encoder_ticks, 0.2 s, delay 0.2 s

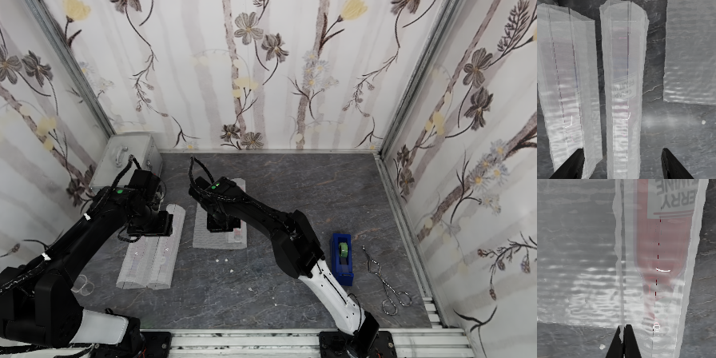R joints 50 140 130 -74 7 46, 332 72 65, 15 0 -99, 7 -100 1, 3. L joints -8 81 66 -62 -1 -10, 284 268 134, 21 0 -98, 1 -100 0, 68. Camera -125 -56 883, 63 -1 -77, 0 -100 1
2618,3642,3530,1209,2127,2576,3,1953,2974,2794,1345,2041,1931,68

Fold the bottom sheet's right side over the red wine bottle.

2616,3645,3538,1220,2144,2581,0,1953,2974,2794,1345,2041,1931,67
